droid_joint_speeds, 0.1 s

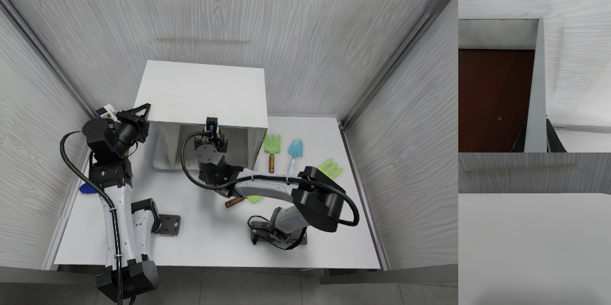R joints 67 78 40 35 65 5, 274 28 275, 100 5 -2, 4 -100 -5, 13. L joints 20 35 41 -13 38 -84, 266 219 338, 95 -29 -8, 7 -7 100, 13. Camera -183 -45 904, 49 2 -87, 7 -100 2

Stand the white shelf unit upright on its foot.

[0.11, 0.23, 0.25, 0.05, 0.12, 0.14, 1.00, 0.43, 0.25, 0.38, -0.24, 0.46, 0.29, 1.00]
